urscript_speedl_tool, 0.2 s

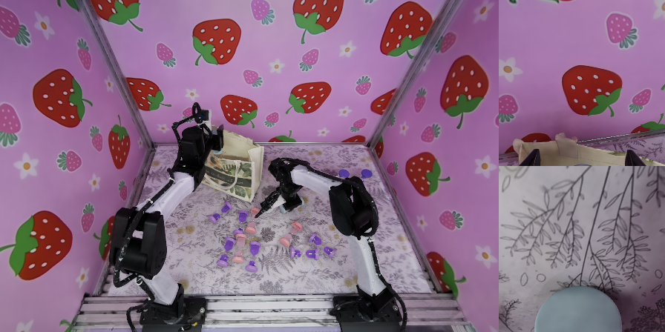R 159 855 489, 9 100 1, -36 2 93, 35. L -131 555 644, 19 9 98, 98 0 -19, 60. Camera 880, 0 77 64, 100 0 0

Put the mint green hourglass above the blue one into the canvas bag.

speedl(in_tool([0.000, 0.000, 0.000, 0.01, 0.02, -0.01]), a=5) # right
rq_move(255) # right
speedl(in_tool([0.000, 0.000, 0.000, 0.00, 0.00, 0.00]), a=5) # left
rq_move(87) # left
